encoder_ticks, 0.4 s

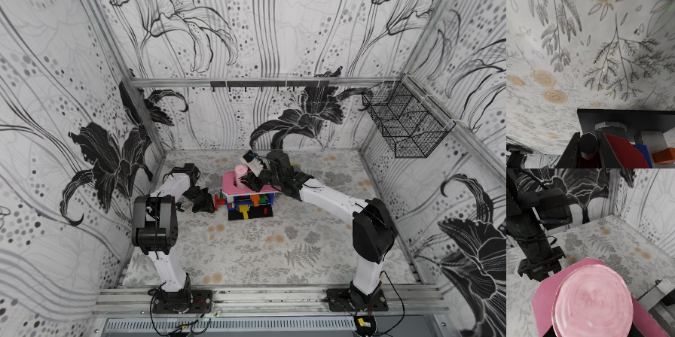R joints 39 108 86 -5 -23 -6, 383 95 237, 39 82 -42, 89 -46 -7, 40. L joints 0 107 75 -60 25 -93, 332 239 72, -1 -40 -92, 100 5 -3, 14. Camera -129 58 895, 64 0 -77, -1 -100 -1
2496,3272,3021,1988,1790,1976,40,2045,3263,2901,1365,2337,985,14

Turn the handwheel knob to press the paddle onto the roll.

2496,3272,3021,1988,1790,1976,0,2045,3261,2901,1375,2332,977,0
